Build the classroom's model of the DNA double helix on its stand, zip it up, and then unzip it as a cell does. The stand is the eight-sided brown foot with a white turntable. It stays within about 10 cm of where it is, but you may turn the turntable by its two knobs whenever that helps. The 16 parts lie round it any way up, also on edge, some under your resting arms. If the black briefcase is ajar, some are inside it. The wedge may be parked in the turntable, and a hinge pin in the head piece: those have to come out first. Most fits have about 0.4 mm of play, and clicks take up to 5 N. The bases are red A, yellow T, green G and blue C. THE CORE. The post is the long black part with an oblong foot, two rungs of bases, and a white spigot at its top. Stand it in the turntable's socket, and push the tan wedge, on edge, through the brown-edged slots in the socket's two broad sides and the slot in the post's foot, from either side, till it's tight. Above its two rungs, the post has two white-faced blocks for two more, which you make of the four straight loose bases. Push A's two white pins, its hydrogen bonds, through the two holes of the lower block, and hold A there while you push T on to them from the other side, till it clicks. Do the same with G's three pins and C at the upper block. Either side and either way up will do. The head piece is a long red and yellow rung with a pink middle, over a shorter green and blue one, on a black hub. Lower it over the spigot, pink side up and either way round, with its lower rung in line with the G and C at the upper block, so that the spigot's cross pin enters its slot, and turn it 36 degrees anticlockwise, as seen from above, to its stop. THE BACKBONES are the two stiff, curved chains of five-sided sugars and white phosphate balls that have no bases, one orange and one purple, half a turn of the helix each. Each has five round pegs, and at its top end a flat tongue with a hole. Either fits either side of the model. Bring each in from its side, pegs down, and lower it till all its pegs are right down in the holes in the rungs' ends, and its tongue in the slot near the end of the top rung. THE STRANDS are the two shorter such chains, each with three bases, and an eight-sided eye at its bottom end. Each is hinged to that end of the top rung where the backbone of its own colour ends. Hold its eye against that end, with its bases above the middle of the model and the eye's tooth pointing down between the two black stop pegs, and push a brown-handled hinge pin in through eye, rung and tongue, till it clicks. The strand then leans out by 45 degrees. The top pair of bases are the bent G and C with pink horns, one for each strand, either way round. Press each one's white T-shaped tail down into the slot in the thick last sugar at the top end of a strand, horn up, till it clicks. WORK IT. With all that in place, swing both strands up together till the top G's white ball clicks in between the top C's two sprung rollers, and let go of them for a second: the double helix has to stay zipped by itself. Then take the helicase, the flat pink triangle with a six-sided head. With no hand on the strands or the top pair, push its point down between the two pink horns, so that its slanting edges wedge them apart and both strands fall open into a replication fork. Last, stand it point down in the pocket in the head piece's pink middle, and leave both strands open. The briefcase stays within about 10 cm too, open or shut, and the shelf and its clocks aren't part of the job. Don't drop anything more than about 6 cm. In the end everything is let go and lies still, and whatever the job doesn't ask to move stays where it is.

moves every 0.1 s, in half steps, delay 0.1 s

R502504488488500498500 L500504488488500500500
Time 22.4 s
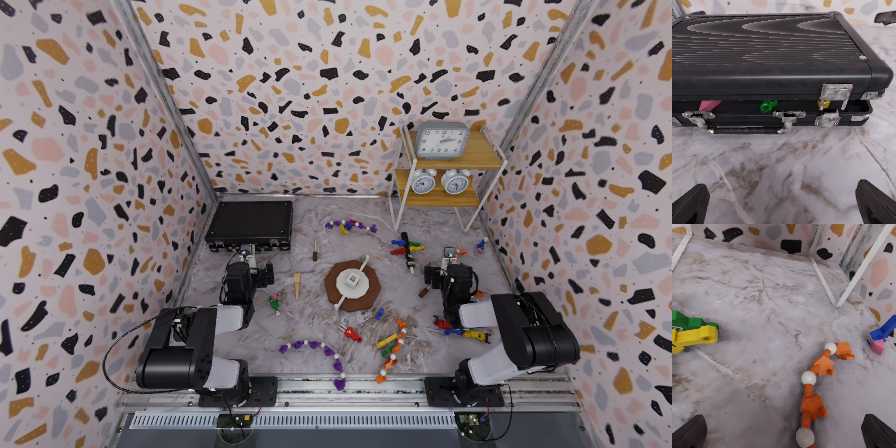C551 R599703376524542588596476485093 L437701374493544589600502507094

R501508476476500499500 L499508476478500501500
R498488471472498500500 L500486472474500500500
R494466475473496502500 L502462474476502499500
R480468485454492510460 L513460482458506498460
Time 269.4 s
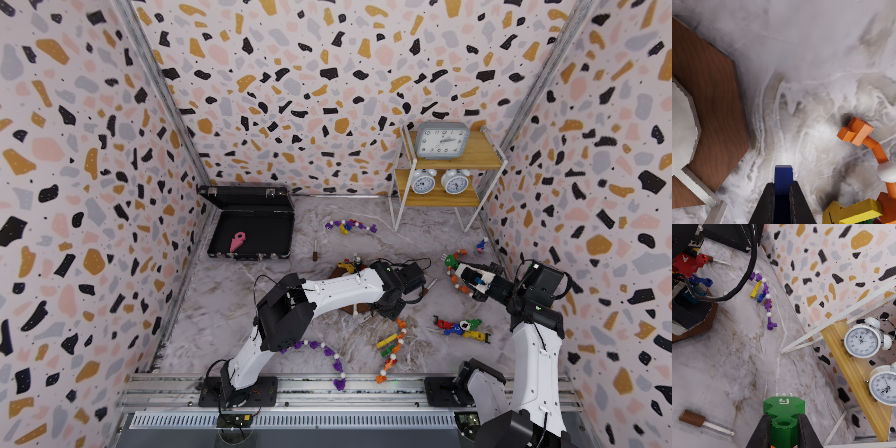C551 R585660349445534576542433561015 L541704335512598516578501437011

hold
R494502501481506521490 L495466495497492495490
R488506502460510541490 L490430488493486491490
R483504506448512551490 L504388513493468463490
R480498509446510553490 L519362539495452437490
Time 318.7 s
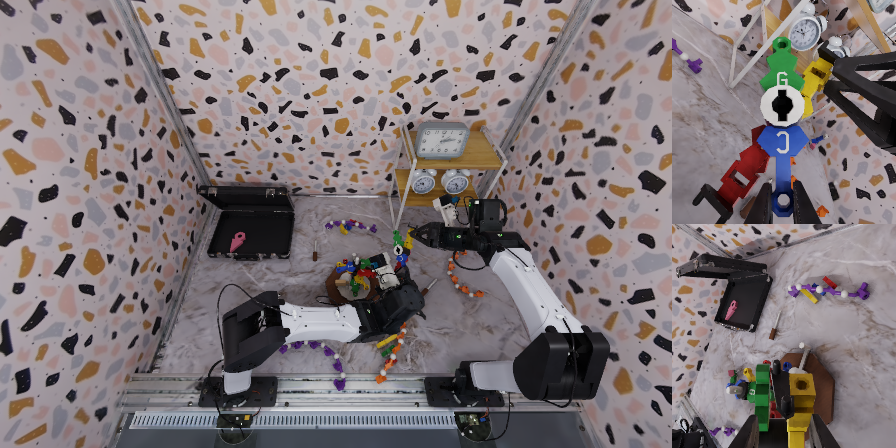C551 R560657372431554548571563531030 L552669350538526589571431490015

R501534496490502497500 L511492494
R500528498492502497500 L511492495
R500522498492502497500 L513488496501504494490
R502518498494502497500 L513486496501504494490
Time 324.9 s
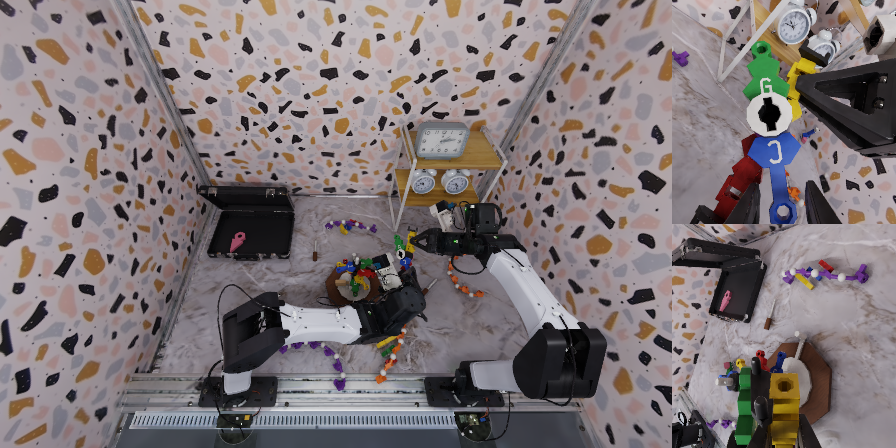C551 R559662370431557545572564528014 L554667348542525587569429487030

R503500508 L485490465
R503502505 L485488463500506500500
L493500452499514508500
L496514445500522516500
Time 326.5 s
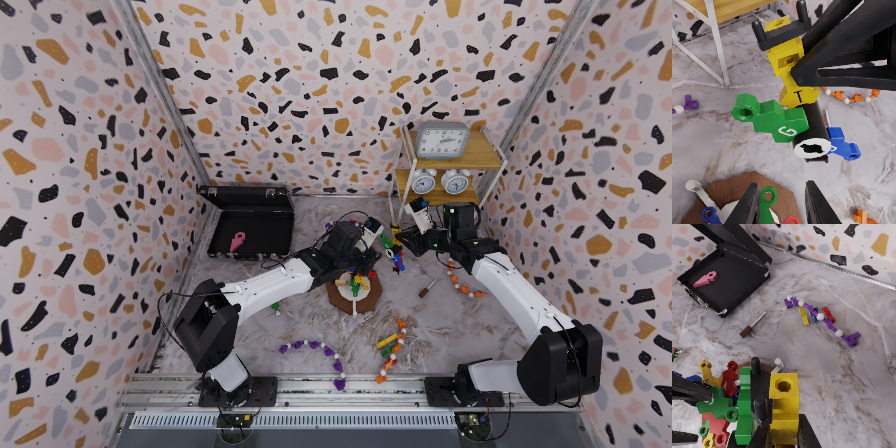C551 R546661375437554556571510570014 L531668365572553546560486421030

R463474503555478468490 L477470493518548501500
R473478502544484476490 L479468493518548499500
R481480503537488481490 L478468497523546495500
R484480502535490483490 L476472499525544492500
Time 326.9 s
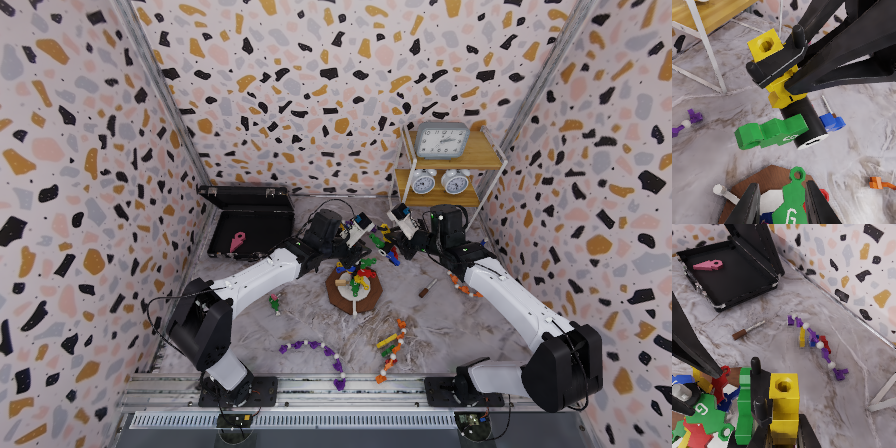C551 R540659374437550560561485577014 L525666367578551535544494411030

R484480500530492486490 L478476499526544490500
R488482498524492489490 L476480501528542490500
R492482501523494491490 L478496501528540488500
R494482501522496491490 L477510503528538488500
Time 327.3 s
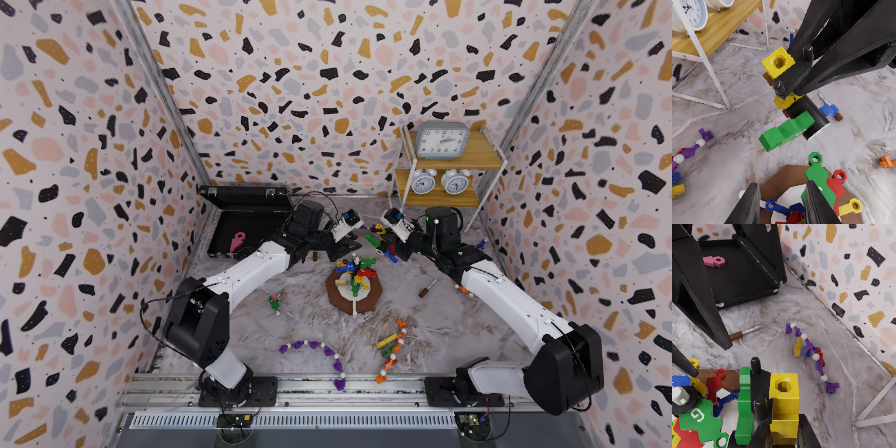C551 R537658374437548561556473578014 L519664370585544529530505405030

R490484499522496491490 L477528503524536487500
R490482499522494491490 L477540503522536489500
R492480501523496491490 L467556507518534488500
R492480503523496491490 L454568508518532486500
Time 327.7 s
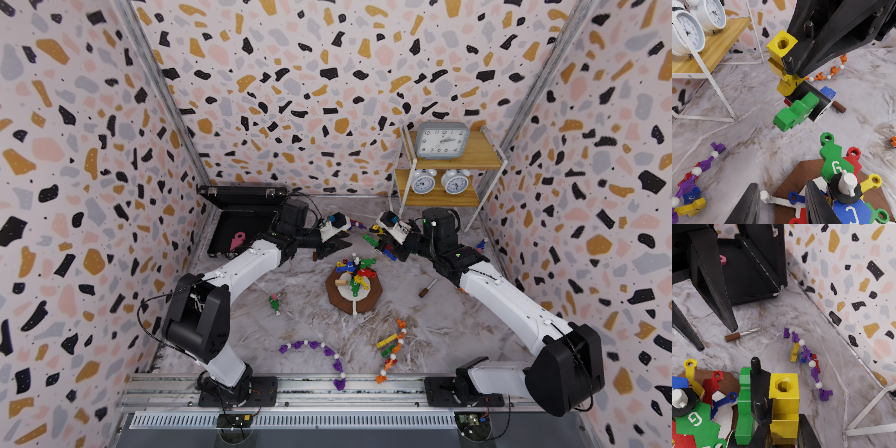C551 R535657373437546562552466578014 L512667372590538522518516403030

R492480501525496492490 L455564504514526486500
R490480501525496492490 L462554499512522488500
R492482501525496492490 L485530492508520489500
R490480501525496492490 L499514490505516491500
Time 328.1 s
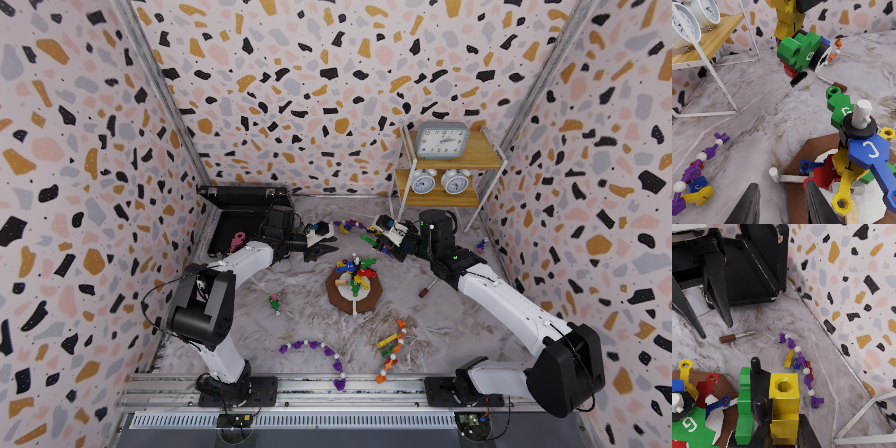C551 R533657373437544564548458577014 L504675374592533519512521403030

R496480501521498493490 L508510489501512494500
R500482502515500496490 L508514489497510495500
R504482503512500498490 L507516491493508495500
R504484503510502499490 L507516491492508497500
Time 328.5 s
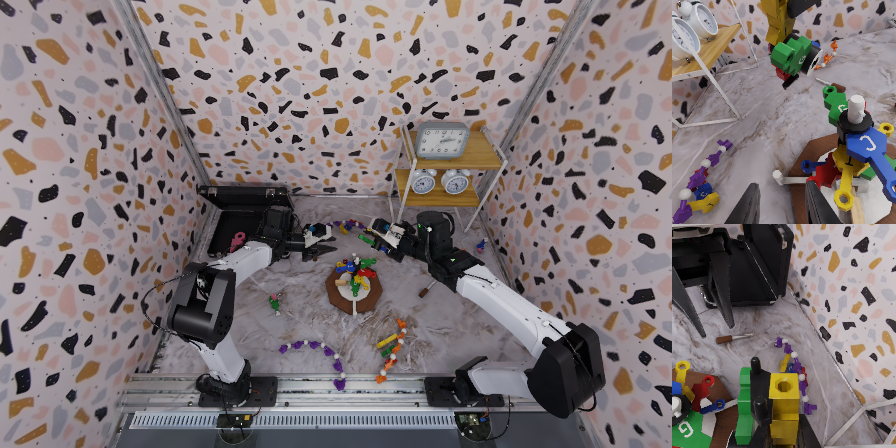C551 R532656373437542565545452575014 L504675374594531517509525404030

R504484503508502501490 L505516493492506497500
R504484503508502501490 L503512494494504499500
R502488500506500501490 L503504496
R502492500 L501502496
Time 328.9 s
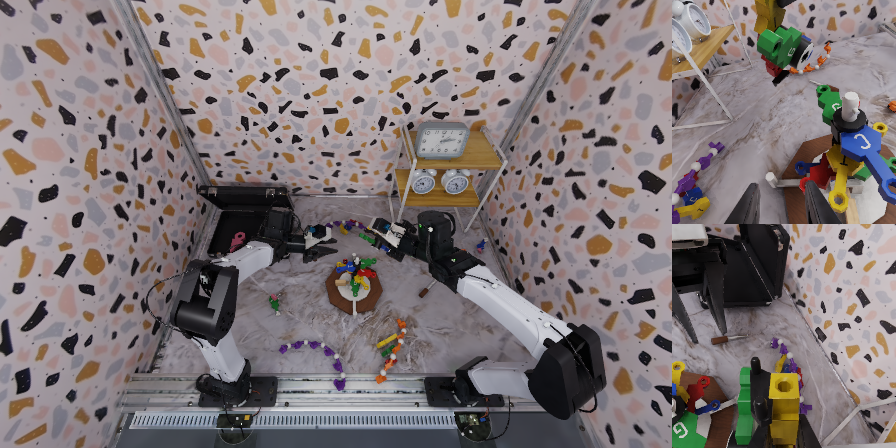C551 R532654373437540566545450574014 L504677373595530514507522403030

hold
hold
hold
hold
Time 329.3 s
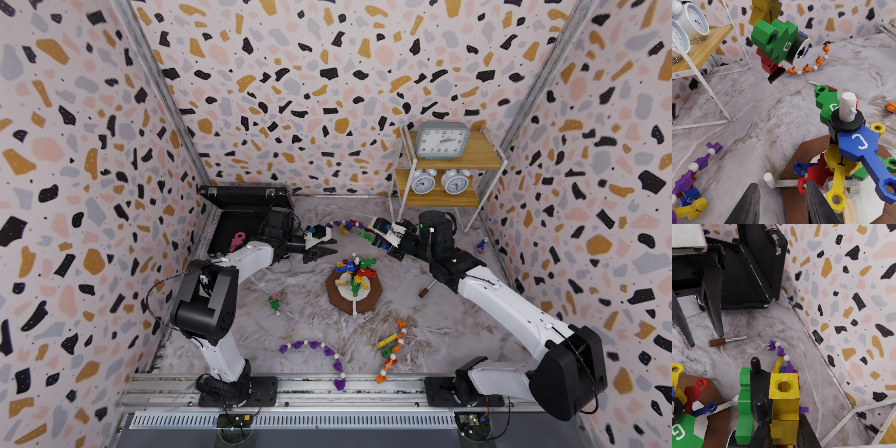C551 R532654373437540566545449573014 L504677373595530513507522403030

hold
hold
R496502499505500497490
R492500499509498495490
R488496496513496494490
